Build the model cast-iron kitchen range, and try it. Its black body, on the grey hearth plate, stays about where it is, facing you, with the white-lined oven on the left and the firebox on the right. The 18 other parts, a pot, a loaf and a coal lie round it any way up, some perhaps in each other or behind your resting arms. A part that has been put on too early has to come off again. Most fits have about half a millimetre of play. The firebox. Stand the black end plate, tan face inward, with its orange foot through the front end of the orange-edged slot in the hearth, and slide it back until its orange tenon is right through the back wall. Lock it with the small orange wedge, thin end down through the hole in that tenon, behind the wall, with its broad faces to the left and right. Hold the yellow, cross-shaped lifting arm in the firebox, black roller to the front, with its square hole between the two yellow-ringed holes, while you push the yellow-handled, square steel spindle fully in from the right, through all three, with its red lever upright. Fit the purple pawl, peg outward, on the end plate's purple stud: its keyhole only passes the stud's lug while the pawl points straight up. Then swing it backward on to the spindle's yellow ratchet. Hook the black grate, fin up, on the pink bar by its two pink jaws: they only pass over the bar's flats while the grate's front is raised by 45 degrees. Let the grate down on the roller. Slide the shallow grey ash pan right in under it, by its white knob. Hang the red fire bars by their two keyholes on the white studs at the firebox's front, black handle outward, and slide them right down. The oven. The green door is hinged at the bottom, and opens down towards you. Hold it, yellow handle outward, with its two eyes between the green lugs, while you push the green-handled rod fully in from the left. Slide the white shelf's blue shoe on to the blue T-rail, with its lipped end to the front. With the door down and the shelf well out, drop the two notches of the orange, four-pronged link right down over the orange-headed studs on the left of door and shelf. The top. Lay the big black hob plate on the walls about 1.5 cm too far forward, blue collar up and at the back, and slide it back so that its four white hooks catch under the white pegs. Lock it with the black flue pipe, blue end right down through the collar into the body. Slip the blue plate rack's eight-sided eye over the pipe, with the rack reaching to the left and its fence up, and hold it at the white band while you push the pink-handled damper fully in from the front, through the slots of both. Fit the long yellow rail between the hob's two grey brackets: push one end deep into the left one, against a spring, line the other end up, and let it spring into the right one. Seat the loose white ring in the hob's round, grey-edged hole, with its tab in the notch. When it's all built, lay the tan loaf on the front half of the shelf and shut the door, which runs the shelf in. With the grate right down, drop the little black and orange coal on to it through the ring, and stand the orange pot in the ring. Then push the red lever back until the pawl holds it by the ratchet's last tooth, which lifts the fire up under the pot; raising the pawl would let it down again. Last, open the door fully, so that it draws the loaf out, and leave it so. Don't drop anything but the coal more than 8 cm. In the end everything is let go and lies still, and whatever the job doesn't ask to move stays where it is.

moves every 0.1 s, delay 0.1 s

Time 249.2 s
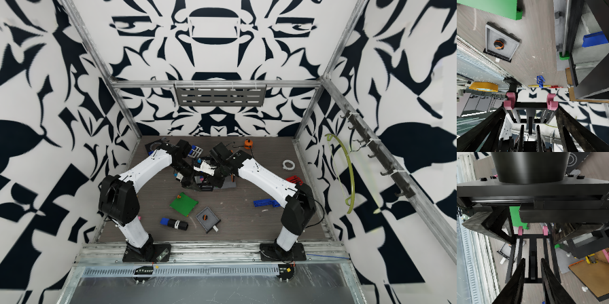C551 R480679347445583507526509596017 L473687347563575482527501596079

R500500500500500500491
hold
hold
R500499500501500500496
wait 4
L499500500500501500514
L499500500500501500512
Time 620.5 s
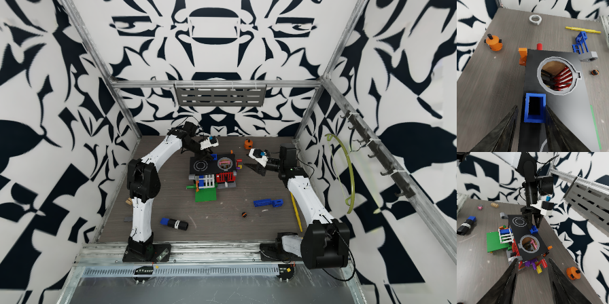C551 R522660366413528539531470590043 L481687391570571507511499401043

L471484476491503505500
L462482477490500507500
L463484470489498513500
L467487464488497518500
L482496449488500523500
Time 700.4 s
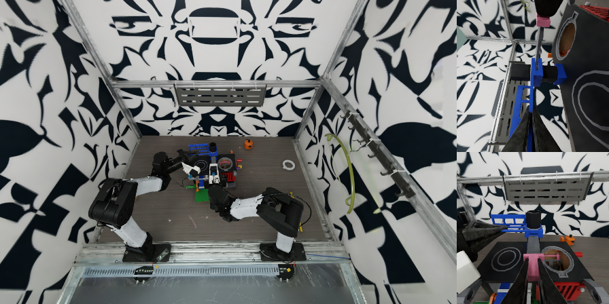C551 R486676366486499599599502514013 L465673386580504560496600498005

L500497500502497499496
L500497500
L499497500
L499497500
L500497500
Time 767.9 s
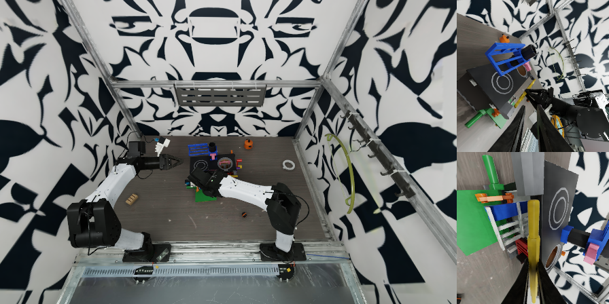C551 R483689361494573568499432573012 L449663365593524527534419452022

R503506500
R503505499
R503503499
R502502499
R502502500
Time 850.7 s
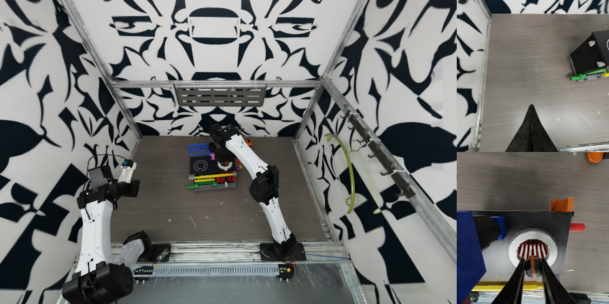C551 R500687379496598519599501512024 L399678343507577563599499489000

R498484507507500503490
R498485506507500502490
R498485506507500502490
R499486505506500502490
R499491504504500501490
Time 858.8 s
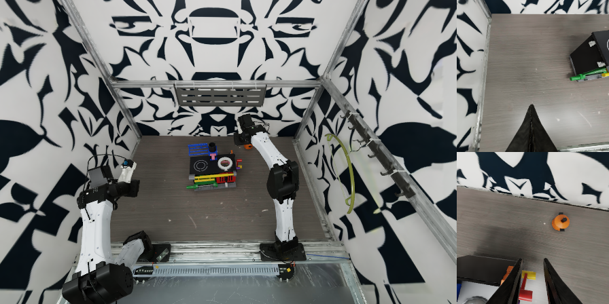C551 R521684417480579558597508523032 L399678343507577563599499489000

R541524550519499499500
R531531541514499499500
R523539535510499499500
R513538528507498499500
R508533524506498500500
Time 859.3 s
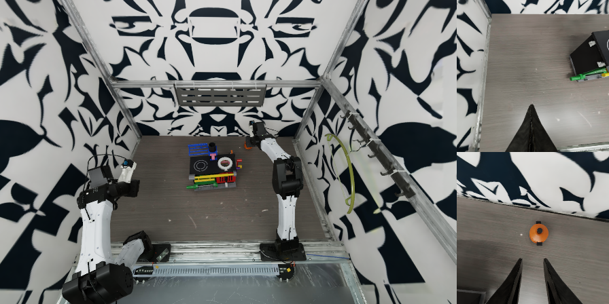C551 R538700429484572567598503520032 L399678343507577563599499489000

R504525522505498501500
R502521521505499501500
R501519518504499501500
R499517516503499501500
R498508514504499501500
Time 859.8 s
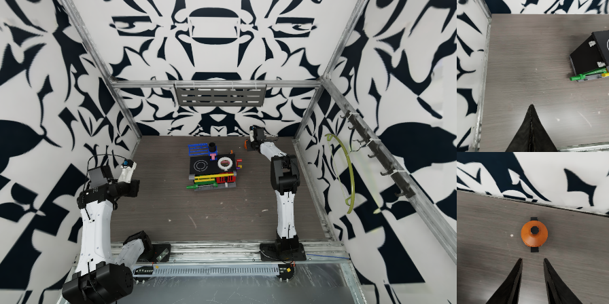C551 R541712433485573566598502521032 L399678343507577563599499489000

R498500513505499501500
R498494514506499501500
R499493513506499501500
R499493512505499501500
R499494512505499501500
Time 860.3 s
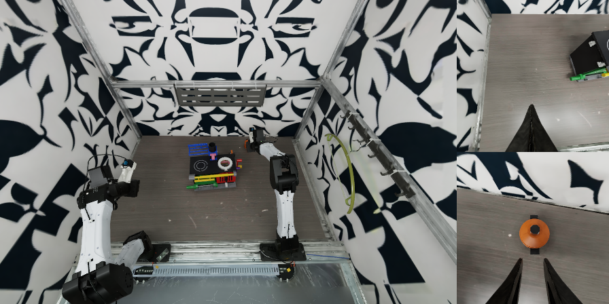C551 R541715434485573566598502521032 L399678343507577563599499489000

R499495510504499501500
R499496508503499501500
R500497504
R499498502
hold
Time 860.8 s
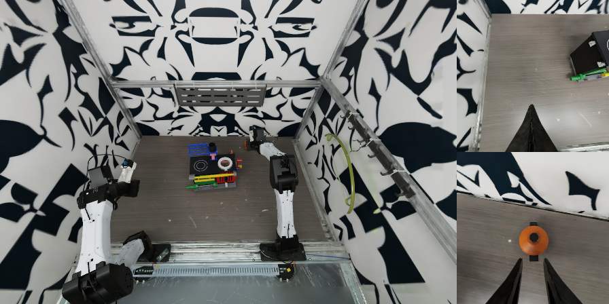C551 R540713436483570569598502522032 L399678343507577563599499489000

hold
hold
R500501499499500500540
R500501499499500500540
R500501499499500500528
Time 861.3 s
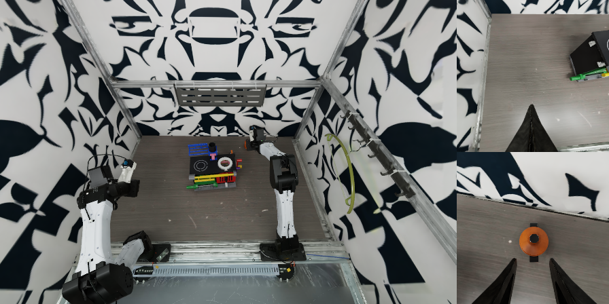C551 R540713437483570569598502522060 L399678343507577563599499489000

R500502499499500500507
R500502498
R500502498
R500502498
R500502498
R500502498
R500502499
R499509505498500500500
R497516512
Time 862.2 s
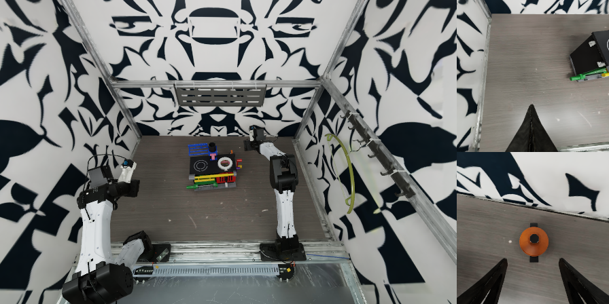C551 R540713437483570569598502522077 L399678343507577563599499489000

R497520518
R497519516
R498514514
R498505509
R497501508
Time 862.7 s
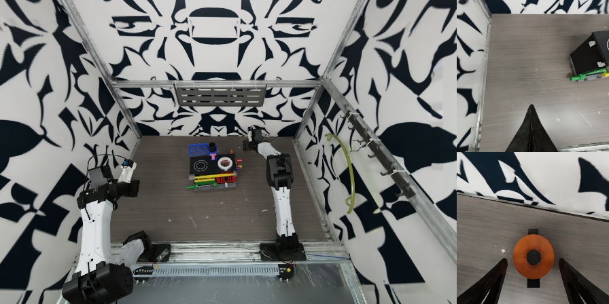C551 R539721443483572568598502522077 L399678343507577563599499489000

R497502507
R496504508
R496507507
R496508506
R496506506
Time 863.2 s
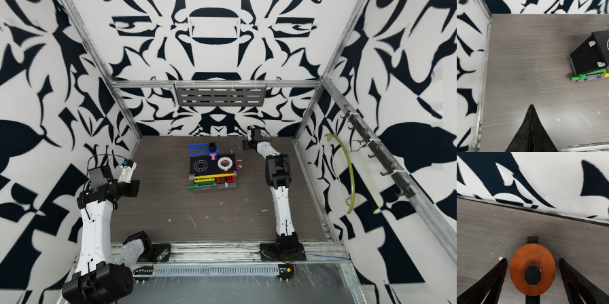C551 R539722446483571568598502522077 L399678343507577563599499489000

R496504505
R498501503
R498500502
R498499501
R498499501
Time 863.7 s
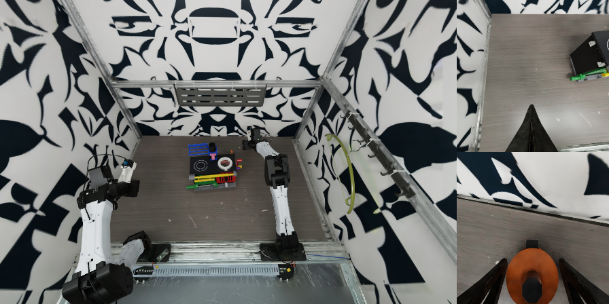C551 R539724447483572568598502522077 L399678343507577563599499489000

R498500501
hold
R498500501
hold
hold
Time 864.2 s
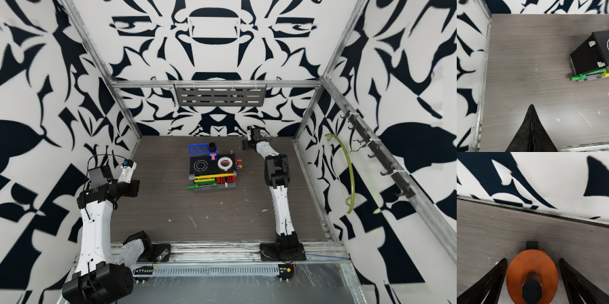C551 R539724447483571568598502522077 L399678343507577563599499489000

R498500500501500500460
R499500500501500500460
R499500500501500500460
R500500500501500500460
R500500500501500500460
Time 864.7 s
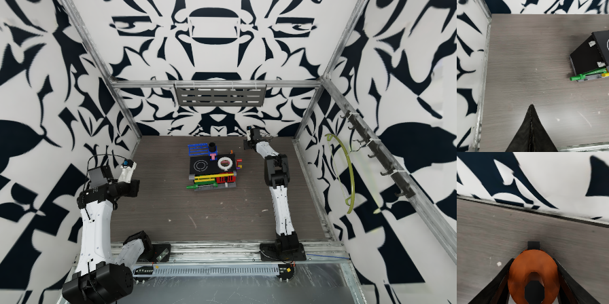C551 R538724447483571568597502522054 L399678343507577563599499489000

R500500500501500500460
hold
hold
hold
R501501498
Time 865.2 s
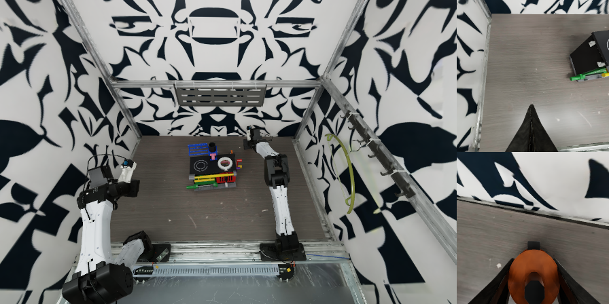C551 R538724448482570569597502523054 L399678343507577563599499489000

R501501498
R501501497
R501501497
R501501497
R501501497
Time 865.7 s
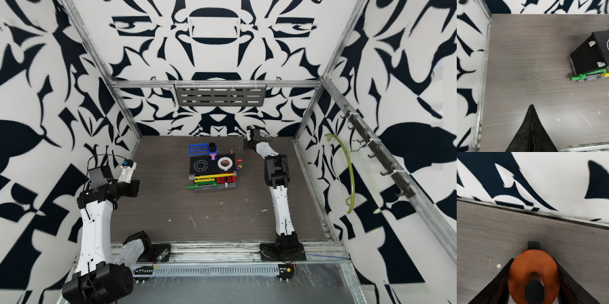C551 R538724448482570569597502523054 L399678343507577563599499489000

R501501497
R500501497
R500501497
R500501498
R500501498
R500501498
R500501498
R501501498
hold
R501495491494501501490
R501490483489502502490
R499471480489505506490
R496452482492507509490
R494438478495511512490
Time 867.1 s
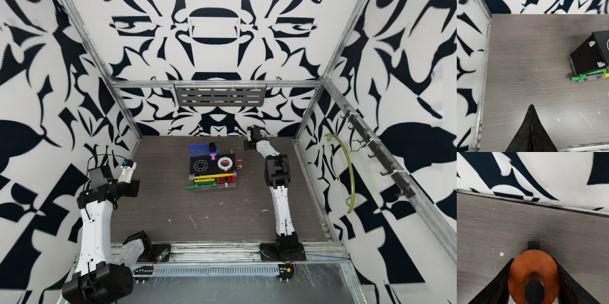C551 R539723442484578561598506519054 L399678343507577563599499489000

R490423479499513514490
R488408475503516515490
R487405468504518515490
R490414460503519512490
R492423456503520509490
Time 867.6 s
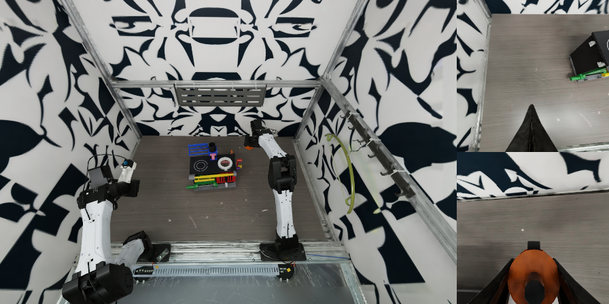C551 R536701427484582554598519501054 L399678343507577563599499489000

R493432454505519505490
R493437453507518501490
R488443458511513497490
R483445464515508495490
R474456472517502494490
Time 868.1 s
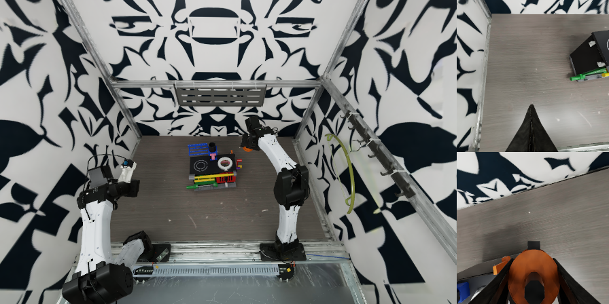C551 R530680404492583556597519485054 L399678343507577563599499489000

R468463477517498494490
R465472485517496494490
R464475491517494495490
R466478498517494497490
R468477502517494499490
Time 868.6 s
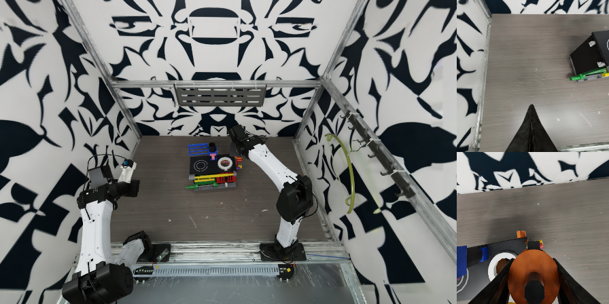C551 R516676388496580560600508496054 L399678343507577563599499489000

R471477505516494500490
R472477505516494501490
R474478506515494502490
R475479507515494502490
R477479509514495503490
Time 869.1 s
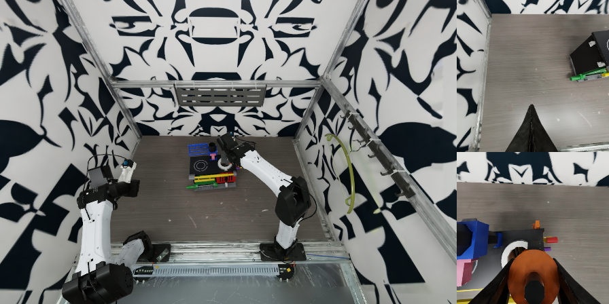C551 R506678383494578562600503506054 L399678343507577563599499489000

R479479510514496504490
R481480511514497505490
R483481512513497505490
R485481514513498506490
R486481516514499507490
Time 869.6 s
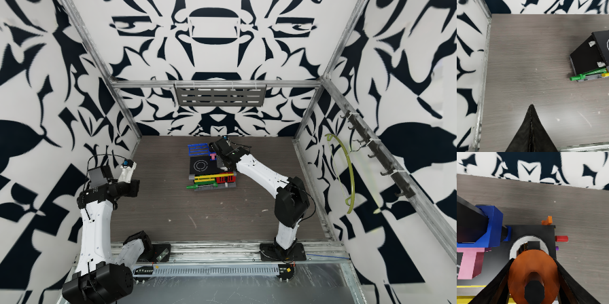C551 R501681381492577564599500513054 L399678343507577563599499489000

R490488514512500506490
R494494511510500504490
R494487512510500505490
R493486512509500505490
R493486512508500504490
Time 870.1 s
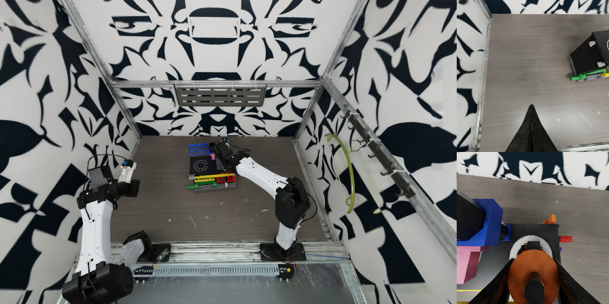C551 R500684381491575565599501513054 L399678343507577563599499489000

R493486512508500504490
R493486512508500504490
R493486512508500504490
R494486511508500504490
R494487510507500503490
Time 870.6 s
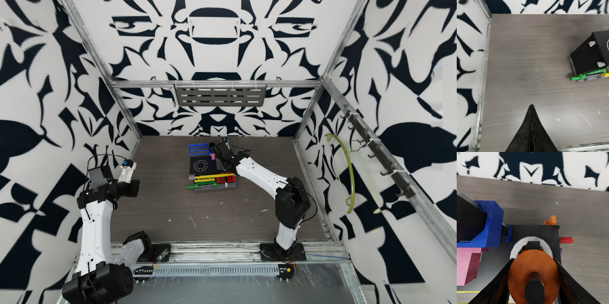C551 R500684381490574566599501513054 L399678343507577563599499489000

R495488508506500503490
R497490506504500502490
R498493503
R499495501
R499496501
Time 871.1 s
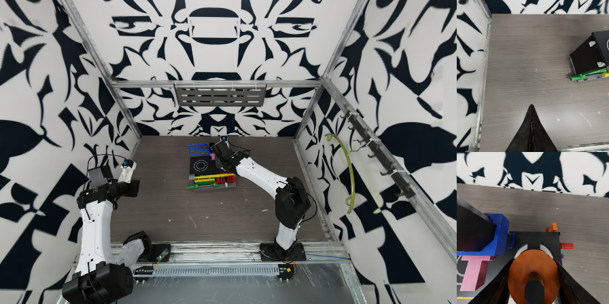C551 R499682384489571570599502514054 L399678343507577563599499489000

R500496500
R500496500
R500496500
R499497500
R500497500
R500497500
R500498500
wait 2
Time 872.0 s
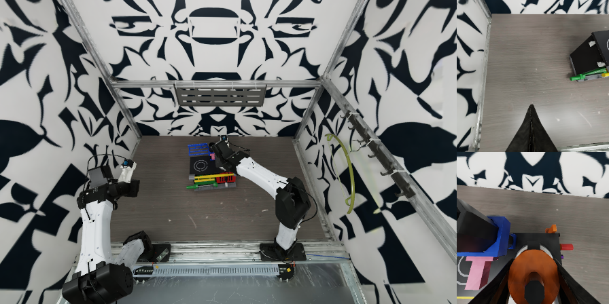C551 R499681384488570571599503514054 L399678343507577563599499489000

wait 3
R501504499
R501507500500501501490
R501507500
R501510500
R501513500
R502514500
R501511500
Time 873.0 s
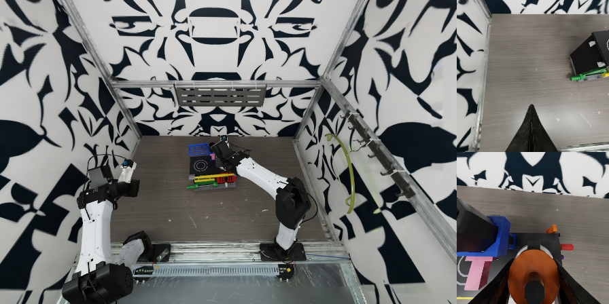C551 R499681384488570571599503514054 L399678343507577563599499489000

R501508501
R501507501
R501507501
R501508500
R501507500
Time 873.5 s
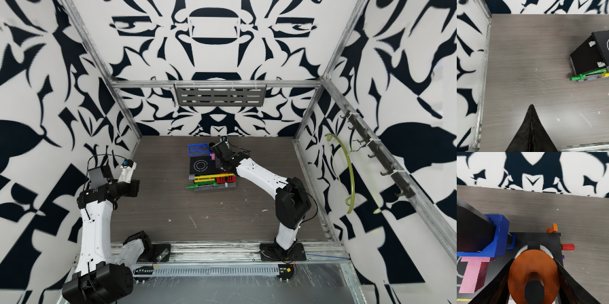C551 R499682384488570571599503514054 L399678343507577563599499489000

R501505500
hold
hold
hold
hold
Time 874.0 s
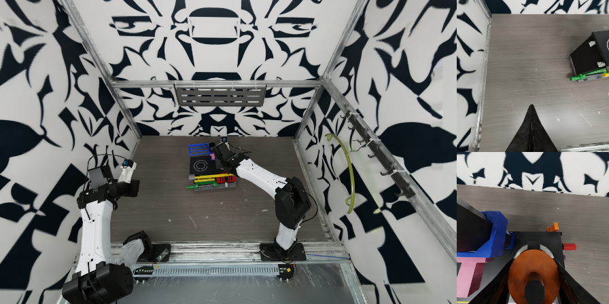C551 R499683384488570571599503513054 L399678343507577563599499489000

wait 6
R500502500
R500502500
hold
hold
hold
hold
R499502501501500500490
R499502502
R499504502
R499503502
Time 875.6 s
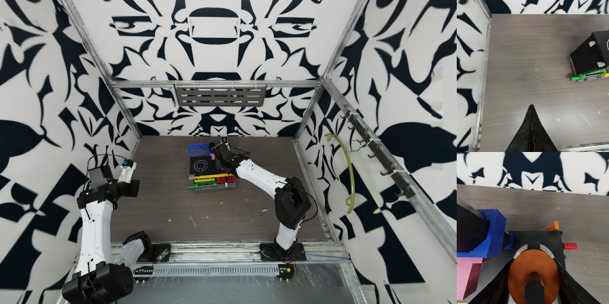C551 R499684384488570571599504513054 L399678343507577563599499489000

R499505501
R500506501
R500508501
R500507500
R500506500
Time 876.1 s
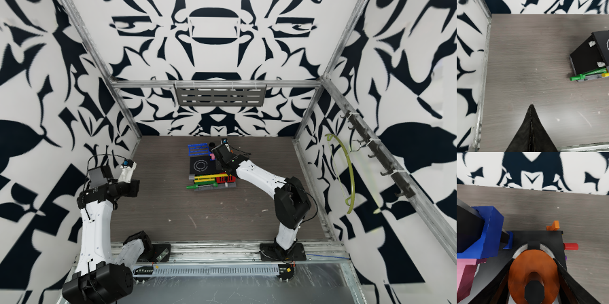C551 R499686384488569571599504513054 L399678343507577563599499489000

R500500500
hold
hold
hold
R500500500500500500514
R500500500500500500514
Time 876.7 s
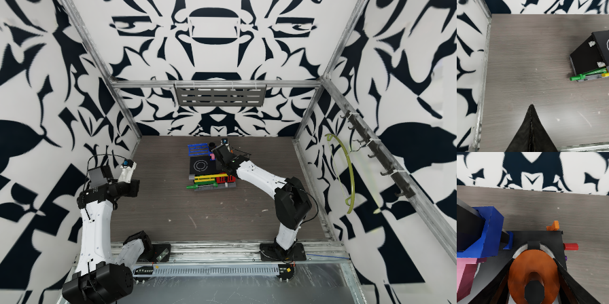C551 R499686384488569572599504513054 L399678343507577563599499489000

R500500500500500500513
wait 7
R501494493
R502487485
R503481478
R504476473
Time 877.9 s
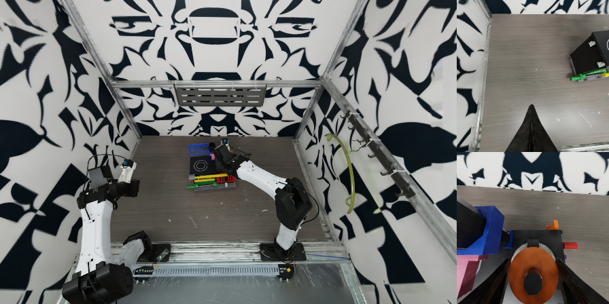C551 R499684382488568572599505513066 L399678343507577563599499489000

R504483479
R505494487
R505502494498501498500
R503503496
R502502496
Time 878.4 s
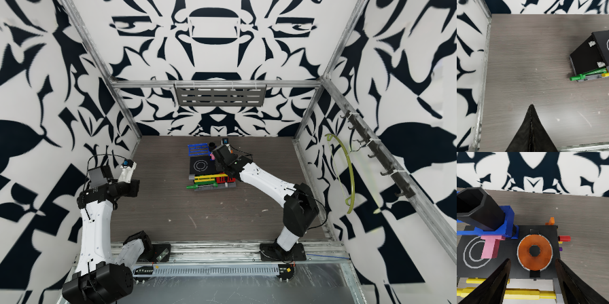C551 R499678377486568572599505513066 L399678343507577563599499489000

R502502497
R501501498
hold
hold
hold
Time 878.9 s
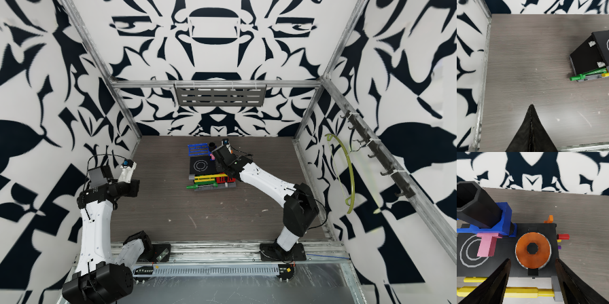C551 R500679377488569572599504513066 L399678343507577563599499489000

hold
hold
hold
R502497497498498498467
R504495493495496497467
R502491489493490497481
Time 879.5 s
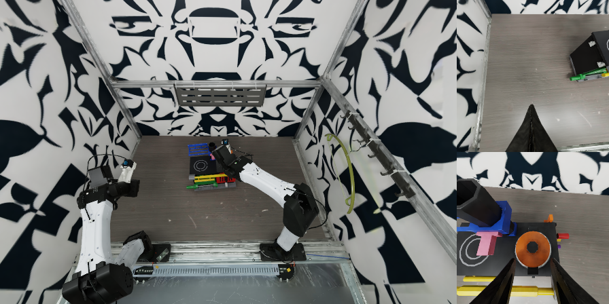C551 R500679376488569571599504513043 L399678343507577563599499489000

R500489486491484498500
R502484485491475501500
R505478485492469504500
R513476490495465509500
R515476492498461512500
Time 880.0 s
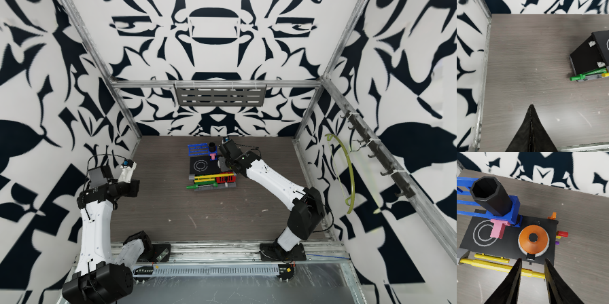C551 R503673373475575561595506531034 L399678343507577563599499489000

R516484497502460514500
R515496500504460515500
R510507505507460517500
R507510511510460520500
R506515517511464523500
